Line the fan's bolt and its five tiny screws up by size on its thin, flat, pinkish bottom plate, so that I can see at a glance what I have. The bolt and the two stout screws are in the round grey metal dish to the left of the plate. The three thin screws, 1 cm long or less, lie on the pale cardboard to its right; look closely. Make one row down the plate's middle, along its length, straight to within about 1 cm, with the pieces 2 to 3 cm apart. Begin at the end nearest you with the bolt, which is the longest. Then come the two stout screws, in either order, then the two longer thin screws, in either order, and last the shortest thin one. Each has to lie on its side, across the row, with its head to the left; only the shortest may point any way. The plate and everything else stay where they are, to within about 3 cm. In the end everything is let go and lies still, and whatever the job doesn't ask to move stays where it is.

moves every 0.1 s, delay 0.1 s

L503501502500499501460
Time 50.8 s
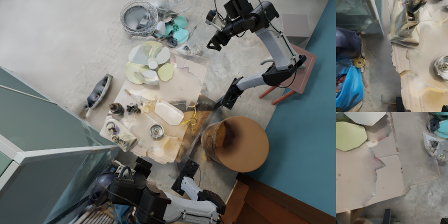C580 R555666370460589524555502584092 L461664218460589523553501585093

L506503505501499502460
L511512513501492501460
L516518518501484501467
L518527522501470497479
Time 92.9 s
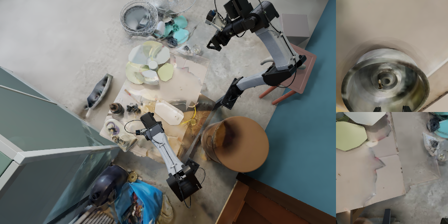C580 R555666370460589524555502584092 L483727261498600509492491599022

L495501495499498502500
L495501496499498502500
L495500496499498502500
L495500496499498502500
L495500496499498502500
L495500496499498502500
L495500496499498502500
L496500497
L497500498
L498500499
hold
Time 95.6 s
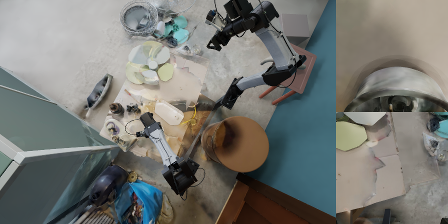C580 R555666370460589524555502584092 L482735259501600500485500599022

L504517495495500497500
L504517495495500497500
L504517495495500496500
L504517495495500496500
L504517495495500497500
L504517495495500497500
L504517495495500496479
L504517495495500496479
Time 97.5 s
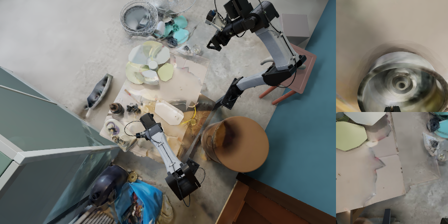C580 R555666370460589524555502584092 L483727258500600502485498599004

L514459534507546508497
L521473536504559507497
L523482534501564507497
L522489534500567506497
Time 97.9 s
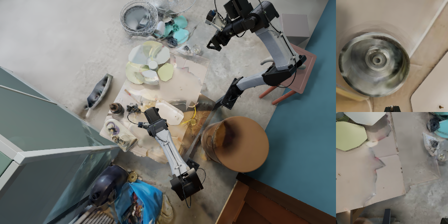C580 R555666370460589524555502584092 L488718265496600506525495597004

L523496534497568505497
L523501533496569505497
L524502534497570504497
L524503534498570503497
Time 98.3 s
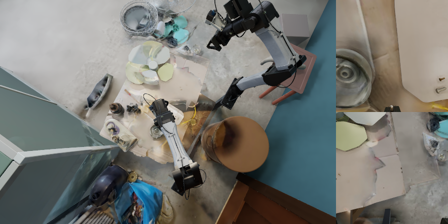C580 R555666370460589524555502584092 L495719275497600505579500562004

L524504535498570503497
L525508533498568502497
L525510531498566501497
L519515524498559500497
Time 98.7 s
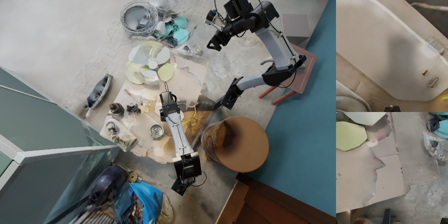C580 R555666370460589524555502584092 L502723283497600503600502501005

L514519518499553499497
L510520513500541499497
L508520511501532499497
L509517505500521499497
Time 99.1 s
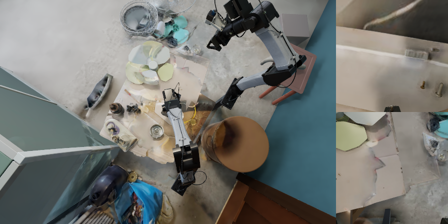C580 R555666370460589524555502584092 L503729288498600502590503457005

L510516501498514498497
L510510500498509498497
L510506502499507498497
L510504502499505498497
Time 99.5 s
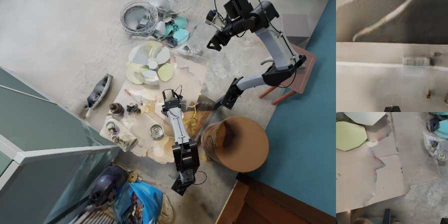C580 R555666370460589524555502584092 L503733288498600502585503447005

L510504502499505498497
L510504502499504498497
L510504502500504498497
L510503502500504498497
L510503502499504498497
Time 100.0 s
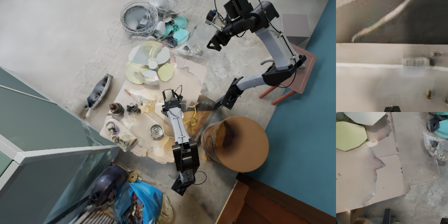C580 R555666370460589524555502584092 L503733288498600502584503446005

L510502502499504498497
L510502502499504498497
L510502502500504498497
L510502502500504498497
L508502501499504498497
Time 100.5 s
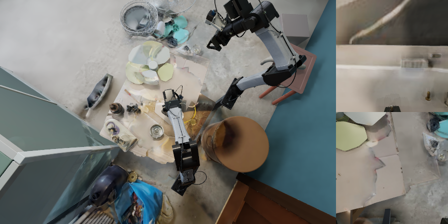C580 R555666370460589524555502584092 L504733288498600502584503446004

L507502501499503498497
L507502501500503498497
L506501503
L507501501
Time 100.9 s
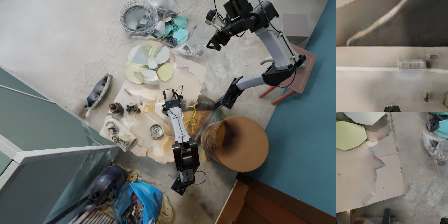C580 R555666370460589524555502584092 L504734288498600501583503445004

L507501501
L507501501
L507501501
L507501501
L506501501
L505501501
L503501501
L503501501
